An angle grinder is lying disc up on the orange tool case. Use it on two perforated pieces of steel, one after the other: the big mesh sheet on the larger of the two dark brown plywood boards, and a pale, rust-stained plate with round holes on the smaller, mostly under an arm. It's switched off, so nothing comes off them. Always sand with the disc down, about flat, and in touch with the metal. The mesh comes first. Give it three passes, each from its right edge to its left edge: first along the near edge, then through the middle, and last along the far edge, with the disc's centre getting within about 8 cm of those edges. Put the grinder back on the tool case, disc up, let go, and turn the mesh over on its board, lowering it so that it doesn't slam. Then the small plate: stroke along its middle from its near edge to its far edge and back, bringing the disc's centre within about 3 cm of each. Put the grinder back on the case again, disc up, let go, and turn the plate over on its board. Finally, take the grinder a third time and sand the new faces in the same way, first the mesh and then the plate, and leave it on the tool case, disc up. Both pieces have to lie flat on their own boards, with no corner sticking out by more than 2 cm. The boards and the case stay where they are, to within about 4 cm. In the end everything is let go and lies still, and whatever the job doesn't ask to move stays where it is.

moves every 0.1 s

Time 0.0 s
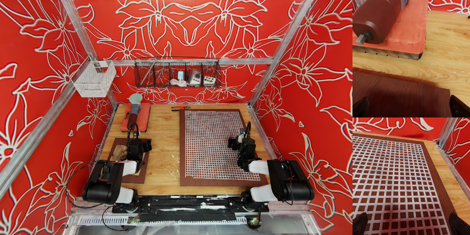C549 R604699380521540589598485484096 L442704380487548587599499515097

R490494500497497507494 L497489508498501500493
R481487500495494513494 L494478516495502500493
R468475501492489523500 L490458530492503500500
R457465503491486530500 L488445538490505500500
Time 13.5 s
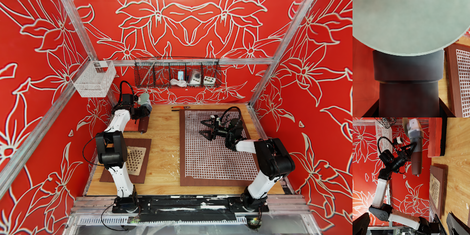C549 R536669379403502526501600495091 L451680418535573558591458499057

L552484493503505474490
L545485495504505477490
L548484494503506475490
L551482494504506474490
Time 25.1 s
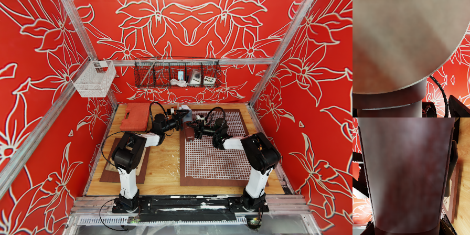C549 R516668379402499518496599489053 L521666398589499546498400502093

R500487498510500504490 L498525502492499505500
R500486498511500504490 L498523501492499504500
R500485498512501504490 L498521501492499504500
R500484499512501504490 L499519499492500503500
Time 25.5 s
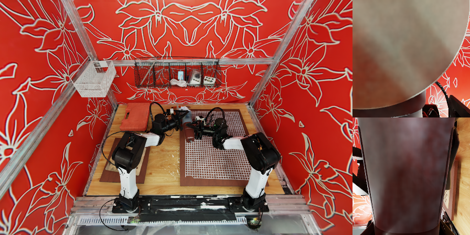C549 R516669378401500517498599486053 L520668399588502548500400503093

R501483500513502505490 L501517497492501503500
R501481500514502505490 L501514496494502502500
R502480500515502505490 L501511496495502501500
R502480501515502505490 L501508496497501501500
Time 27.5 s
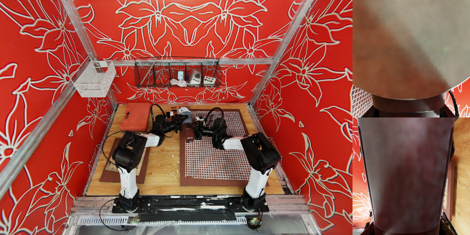C549 R515671379402502518499599485053 L520674399588508548503401511058

R500493499504500502490 L501486501507500497490
R500495499502500501490 L501483501509500497490
R500498500501500501490 L501480501510500497490
R500500500499500500490 L501478501511500497490
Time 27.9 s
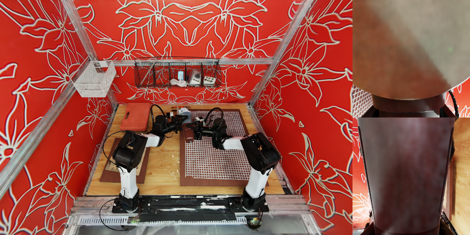C549 R515671379402503517500599484053 L520675398588508548502401512058

R500501500499500500490 L501475501513500497490
L501475501513500497490
L501475501513500497490
L501474501513500497490
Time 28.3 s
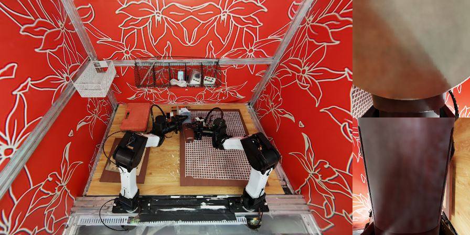C549 R515672379402503517500599483053 L520675398588508548502401513058

L501474501513500497490
L501475501513500497490
L501475501512500497490
L501477501511500497490
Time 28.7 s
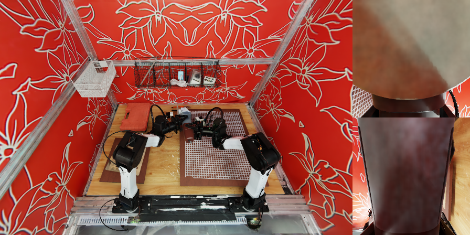C549 R515671379402503517500599485053 L520674399587507548502401511057

L501478500511500497490
R501501500497500500490 L501479500510500497490
R501501499496500500490 L501480500509500497490
R500502499495500500490 L501481500508500497490
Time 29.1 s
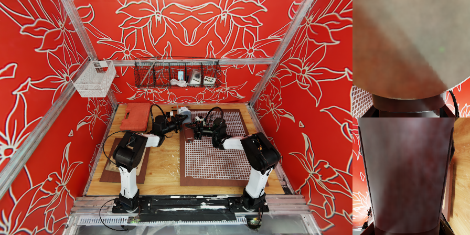C549 R515671379402502517500599487053 L520674399587506548502400509057

R500502499495500500490 L501482500507500497490
R500502499495500500490 L501483500507500498490
R501502500495500500490 L501483500507500498490
R500502499495500500490 L501483500506500498490
R500505500495500499540 L501484500506500498490
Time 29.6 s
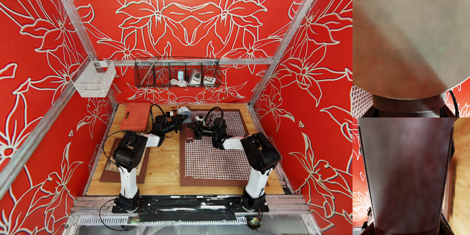C549 R515671379402502518500599488056 L520673399587505548502400508057

R500508500495500498540 L501484500506500498490
R500513509493502497534 L501484500506500497490
R500530516489503494500 L500483500504500496490
R500531516488503494500 L500484500504500496490
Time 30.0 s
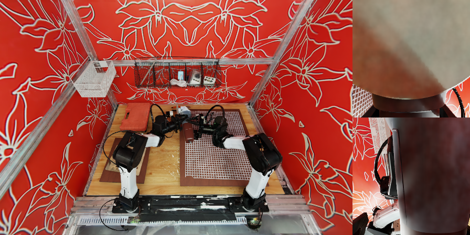C549 R515666380402500518498599488094 L520673399587505550503400505057

R499533519489504495500 L501485499503501496490
R500534521490505495500 L502486497503502497490
R500535523491505495500 L503487497503503497490
R501535524491506495500 L504488495503503497490
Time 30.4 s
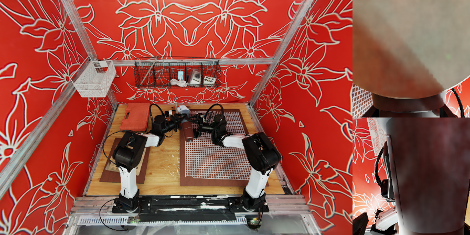C549 R514666382402501518498599485095 L518672401585504552502400505057

R502533522493506495500 L506489494503504497490
R503531520496507496500 L506490493503504498490
R503528518498507497500 L506490492503504498490
R504525518500507497500 L506490492503504498490
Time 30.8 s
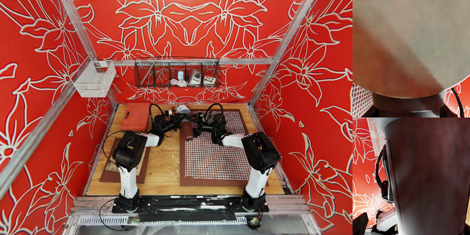C549 R514665383402501517498599484095 L518672401585504552501400505057

R504525518500507497500 L506491493503504498490
R504526518499507497500 L506491493503504498490
R503526518499507497500 L506491493503504498490
R503527518499507497500 L506491493503504498490
